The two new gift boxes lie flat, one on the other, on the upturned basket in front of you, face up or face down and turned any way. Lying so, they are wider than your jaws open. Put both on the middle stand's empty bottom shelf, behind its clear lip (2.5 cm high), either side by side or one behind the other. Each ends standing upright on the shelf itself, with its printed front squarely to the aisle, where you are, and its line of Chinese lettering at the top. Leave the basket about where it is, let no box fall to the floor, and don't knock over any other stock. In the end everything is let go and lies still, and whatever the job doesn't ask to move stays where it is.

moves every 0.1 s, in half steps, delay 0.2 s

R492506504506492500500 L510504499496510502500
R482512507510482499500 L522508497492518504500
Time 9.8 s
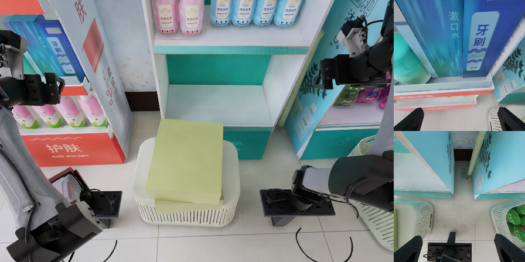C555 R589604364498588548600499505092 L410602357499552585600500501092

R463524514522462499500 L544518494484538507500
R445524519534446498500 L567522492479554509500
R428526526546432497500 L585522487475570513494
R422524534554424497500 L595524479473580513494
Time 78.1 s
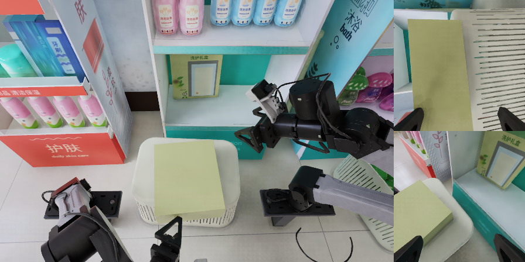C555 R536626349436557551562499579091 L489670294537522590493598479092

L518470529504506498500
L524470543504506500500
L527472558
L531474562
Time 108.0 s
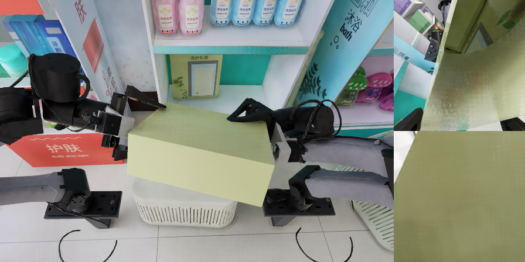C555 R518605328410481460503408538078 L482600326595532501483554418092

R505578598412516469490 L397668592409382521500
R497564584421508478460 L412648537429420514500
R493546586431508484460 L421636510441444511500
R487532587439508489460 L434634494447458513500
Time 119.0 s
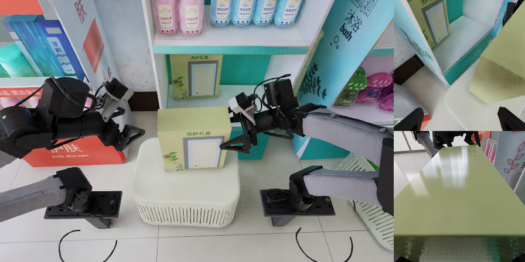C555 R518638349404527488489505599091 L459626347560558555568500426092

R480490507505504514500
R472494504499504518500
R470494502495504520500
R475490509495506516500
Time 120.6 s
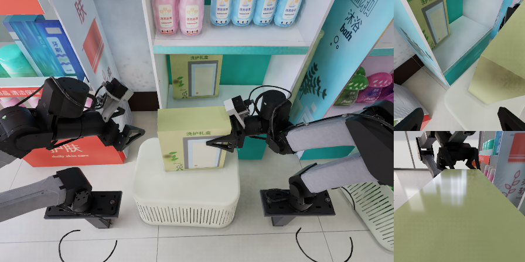C555 R508636349401505488487499599071 L459626347560558555568500426092

R495500510494508500494
R497500510494506500494
R498500508496506500460
R500502506
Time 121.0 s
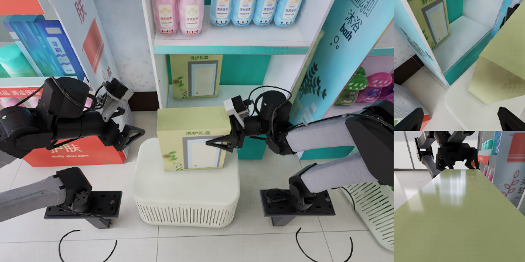C555 R508636349401505489489500599070 L459626347560558555568500426092

R500502506498504500460
R500502504500502500460
R500502504500502500460
hold
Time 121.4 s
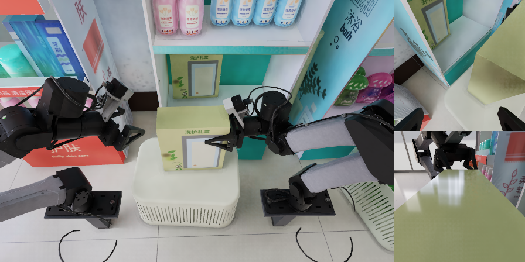C555 R508636350401504490490501599070 L459626347560558555568500426092

hold
hold
hold
hold
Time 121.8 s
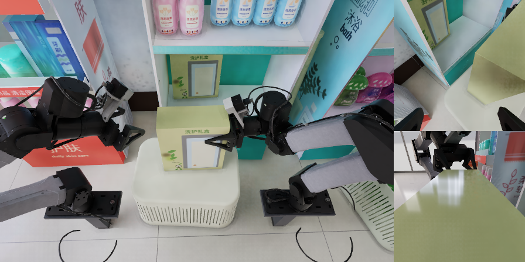C555 R508636350401504490490502600069 L459626347560558555568500426092

hold
R504488498500496498490
R506474496498494498490
R512452505506492504490
R517428517513490511490
R522426545519492515490
R522424565523494517490
R515422557529492518490
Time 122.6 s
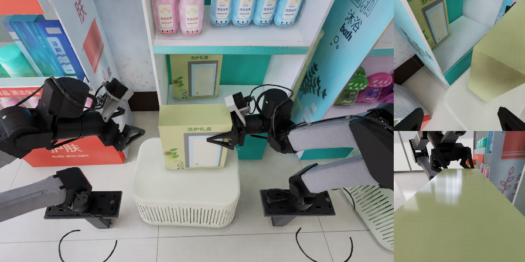C555 R510636352400506492493504600069 L459626347560558555568500426092

R511422559535490520490
R511424561539490520490
R509422553541488520490
R509430561541490518490
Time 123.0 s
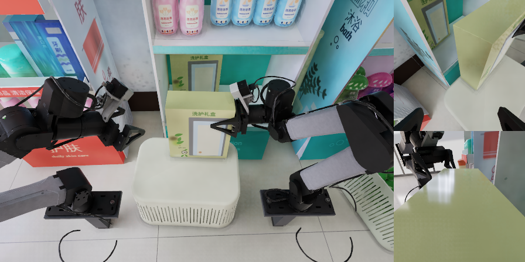C555 R513635364400505498498508600069 L459626347560558555568500426092

R507438562539490518490
R503438550539486516490
R499446552537488516490
R497454556535488514490
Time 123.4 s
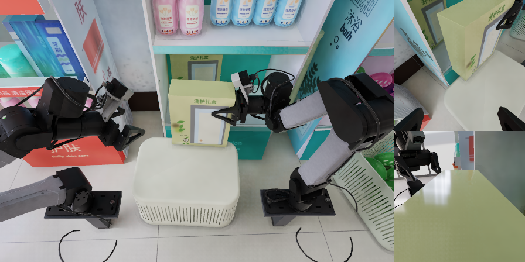C555 R514636377400502502502509600069 L459626347560558555568500426092

R490464566527488512490
R490474572522490507490
R487466585524500507490
R487454583538502508490
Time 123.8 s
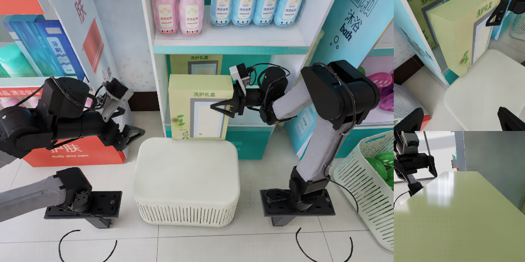C555 R512638384400499495495517598069 L459626347560558555568500426092

R488446571550504509490
R488444567563506512490
R488442567573508512490
R488442567579508514490
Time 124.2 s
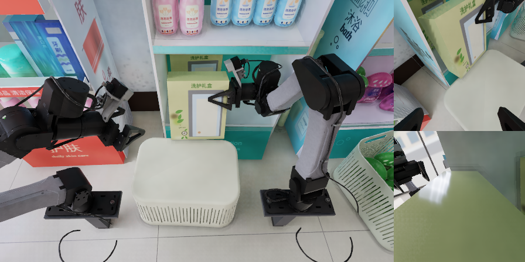C555 R511640390400500492493533594069 L459626347560558555568500426092

R488440565585510515490
R489442561589512515490
R491446560591514517490
R491450562593514517490
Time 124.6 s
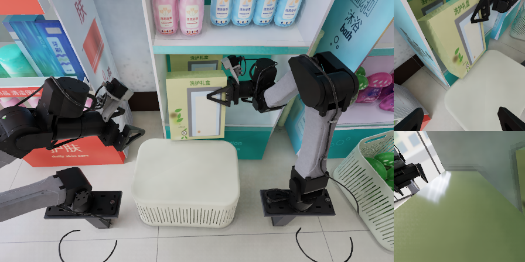C555 R510641393401501489490540591069 L459626347560558555568500426092

R489454561593516517490
R491454560595516517490
R493450560599518517490
R493450558599520517490
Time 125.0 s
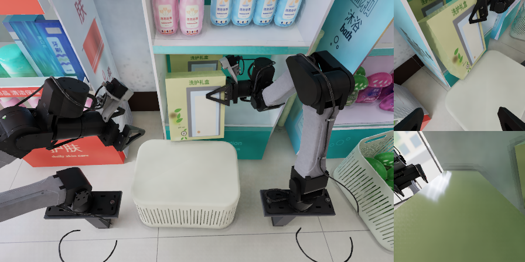C555 R509642393401501487489543590069 L459626347560558555568500426092

R493448558599520517490
R493448558601520518490
R493448558599520517490
R493448558599520517490
R493448558601520518490
R493448558601520518490
R493448558599520517490
R493448558599520517490
R493448558599520517490
R493448558599520517490
R493448558599520517490
R500500500500500500490
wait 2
R500494500508498502490
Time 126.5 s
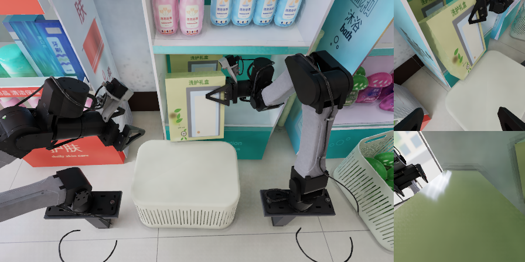C555 R509643394401501488490545589069 L459626347560558555568500426092

R500492496512496503490
R500492494512494503490
R500490494512494503490
R500490496512494503490
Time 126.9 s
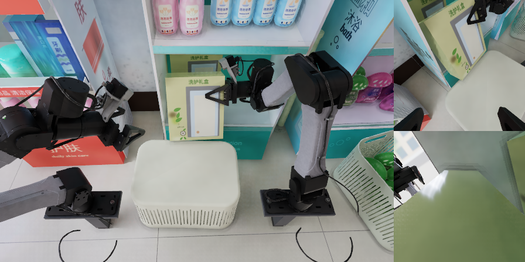C555 R509643394401501489491547588069 L459626347560558555568500426092

R500492496512496503490
R500490496512496503490
R500492498510496503490
R500482496506496500490
R500472494502496500490
R500460494
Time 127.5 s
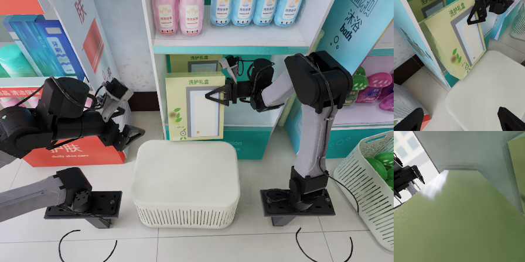C555 R509643394401501489491546588069 L459626347560558555568500426092

R500446492
R500436494
R500426494
R500416496504498502490
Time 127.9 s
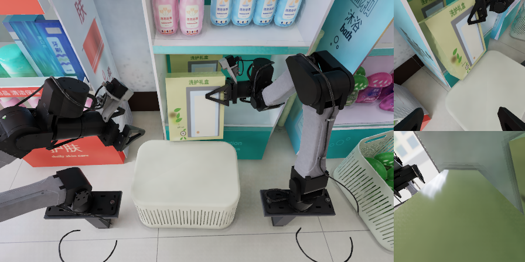C555 R509643394401502489491545589069 L459626347560558555568500426092

R500406500506498504490
R500408500504498504490
R500418502
R500428500
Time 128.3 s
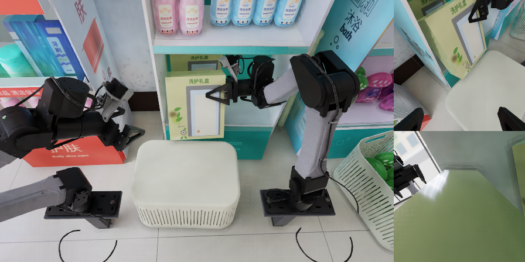C555 R509641394401502489491543590069 L459626347560558555568500426092

R500432498
R500432498
R500432498
R500436498
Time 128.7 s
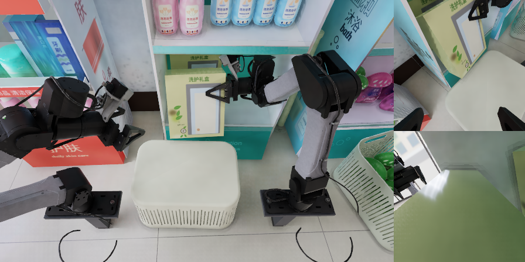C555 R509639394401502489491542590069 L459626347560558555568500426092

R500452496
R502476496492498502490
R502498496486498499490
R500508496488498499490
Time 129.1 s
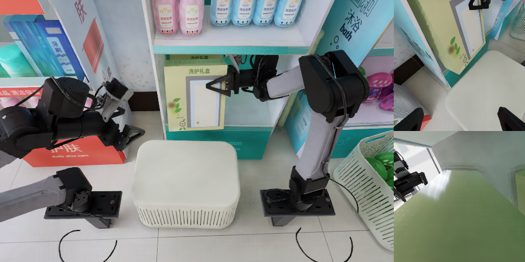C555 R509631394401501489490537592069 L459626347560558555568500426092

R500508498
R500508500
R500510502
R500512502
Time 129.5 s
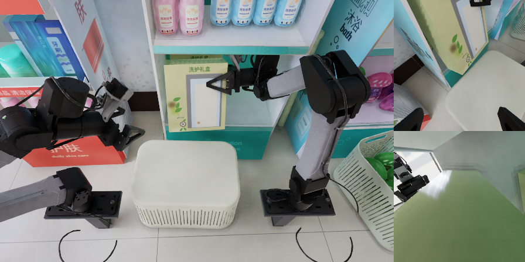C555 R509629394401500487488542590069 L459626347560558555568500426092

R500514502
R500514502
R500516502
R500516502
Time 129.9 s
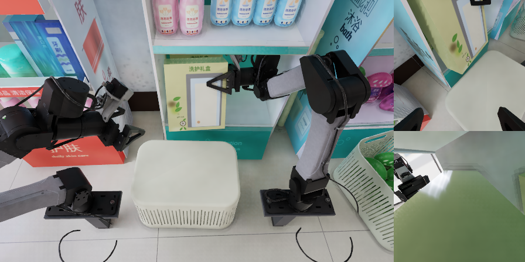C555 R509629394401500487488540591069 L459626347560558555568500426092

R500522508510504499490
R497528514522508499490
R497524518532510500490
R497518522536512500490
R499514524536514500490
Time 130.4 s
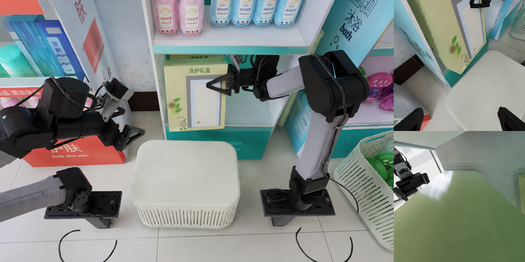C555 R509630394401500487488535593069 L459626347560558555568500426092

R499510526536514500490
R496508528536514500490
R497508526536514500490
R497508526536512500490
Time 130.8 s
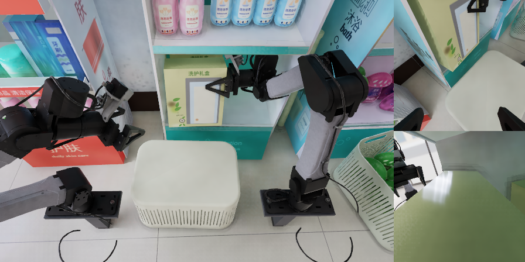C555 R509632396400501492492519598069 L459626347560558555568500426092

R499504526536512500490
R499504522530510500490
R497502520524508501490
R497498516518506501490
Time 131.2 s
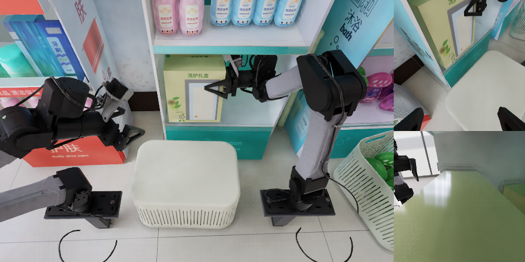C555 R508634399400502496497507600069 L459626347560558555568500426092

R499496512516504501490
R499488510518502501490
R500486508518502501490
R500486508516502503490
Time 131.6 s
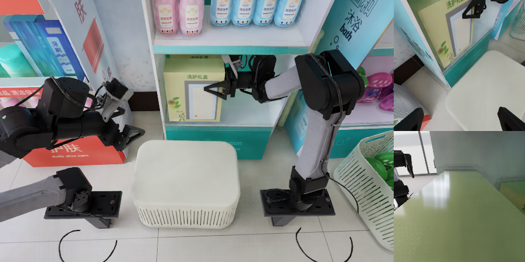C555 R508635400400503499499504600069 L459626347560558555568500426092

R500486508512502503490
R500486506510502503490
R500486506510500503490
R500488504510500503490
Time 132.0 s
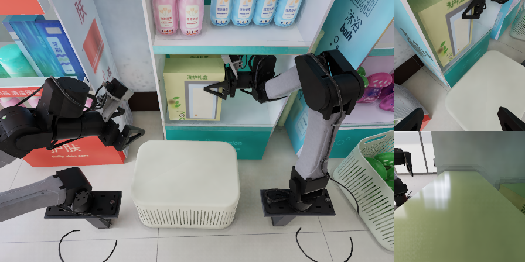C555 R508635401400503499499501600069 L459626347560558555568500426092

R500488504508500502490
R500490504
R500492504
R500494502
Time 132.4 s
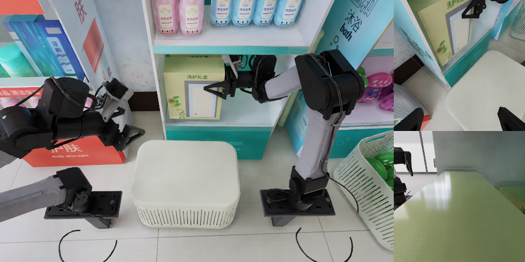C555 R508635401400502499499498600069 L459626347560558555568500426092

hold
hold
hold
R498506500500498500490
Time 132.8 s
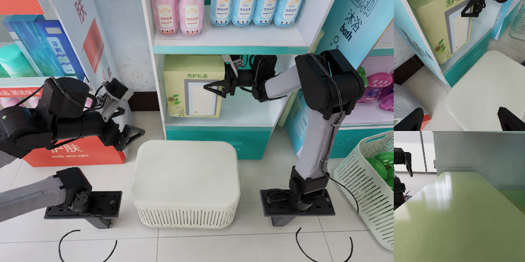C555 R508634401400501499499496600069 L459626347560558555568500426092

R498510500504498502490
R498520502502498504490
R496528500
R496532498496496502490
R496528496494496502490
R496524494494494500490
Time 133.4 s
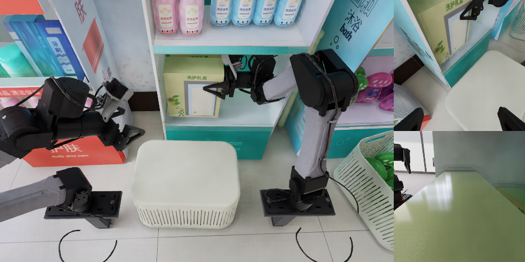C555 R508637403400500500500494600069 L459626347560558555568500426092

R496520492494496500490
R496520492494496500490
R496520494492496500490
R498524494490496499490
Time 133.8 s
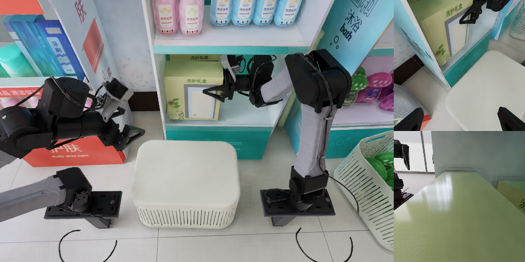C555 R508640403400500499499495600069 L459626347560558555568500426092

R496524494490496497490
R496516494492498498490
R496510494494498500490
R498510494494498500490
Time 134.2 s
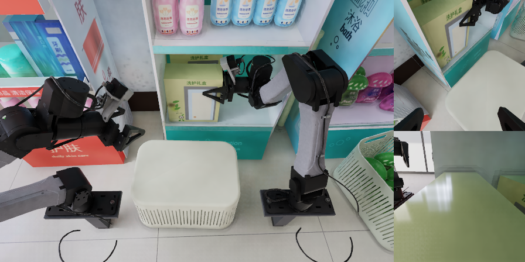C555 R507642403400500498498497600069 L459626347560558555568500426092

R498508494494498500490
R498508494492498498514
R498508494492498498510
R498508494492498498508
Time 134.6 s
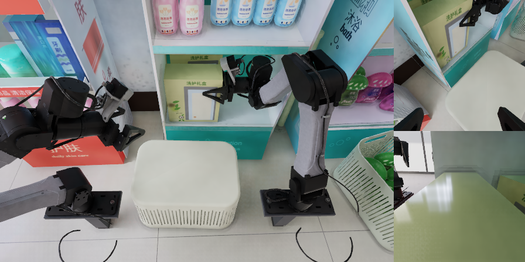C555 R507643403400500498498496600069 L459626347560558555568500426092

R501522488484498495500
R503532488480500495500
R503530488480500495500
R503530488480500495513
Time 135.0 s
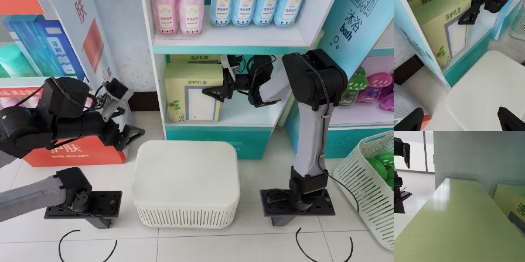C555 R507640404400498498498490599079 L459626347560558555568500426092

R503530490480500495513
R502526492482500495508
R500518498486500495500
R500512500490500497500
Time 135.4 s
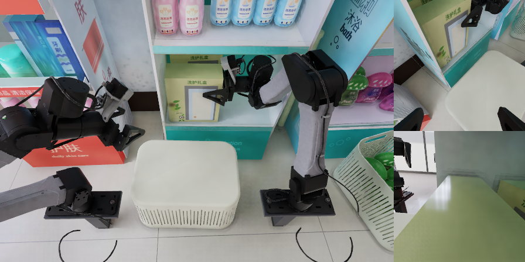C555 R508642402400499497497494600091 L459626347560558555568500426092

R500508500
hold
hold
hold
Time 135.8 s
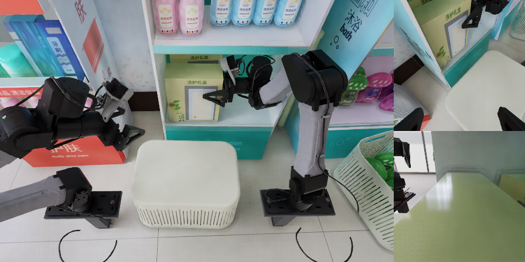C555 R508643402400500497497498600091 L459626347560558555568500426092

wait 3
R500504496500498500500
R500504492498494500500
R513500511502504500500
R526496531506512500500
R532496534506520500500
R540496536506528500500
R535494528506530502500
R529484526510532503500
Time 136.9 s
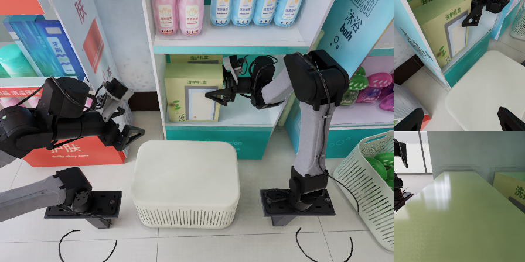C555 R511644405400501502502501600091 L459626347560558555568500426092

R527472524516534503500
R529464524518536503500
R529464524518538503500
R531466526518538503500
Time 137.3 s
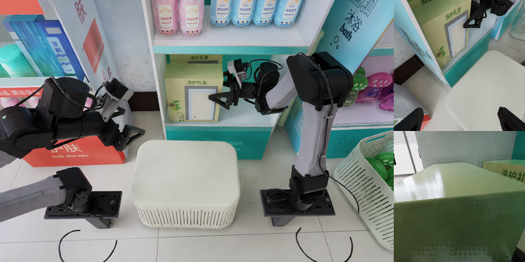C555 R515647405401502514514504599091 L459626347560558555568500426092

R531466524518538503500
R533466524518538503500
R533470522516540501500
R535474520514540501500
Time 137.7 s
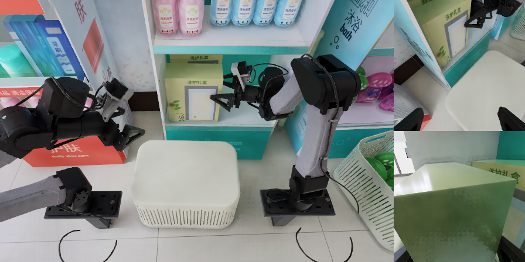C555 R518647405404503528528504596091 L459626347560558555568500426092

R541524512489544487500
R548572507465550476500
R552582465450546463500
R552576425444542455500
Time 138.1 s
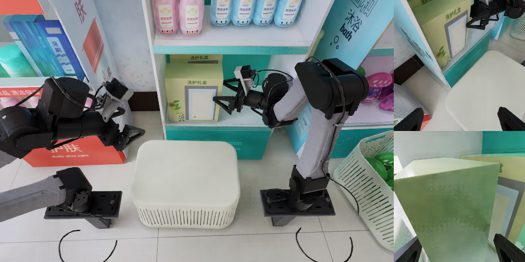C555 R523651403411511544545511589091 L459626347560558555568500426092

R548538394455532449500
R542516386463526448500
R550514387467524446500
R561522383467524442500
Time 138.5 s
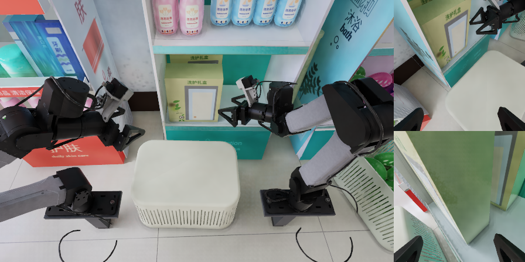C555 R529655390422535552560520577091 L459626347560558555568500426092

R569518382469522440500
R571502384475522439500
R556450397491512451500
R539404410506506466500
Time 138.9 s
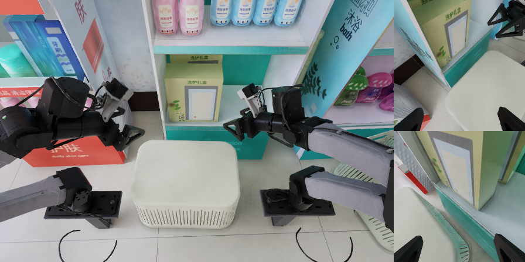C555 R534652371435556551569515571091 L459626347560558555568500426092

R524392425511500481500
R514398437513494491500
R506412456514494499500
R498420472516492505500
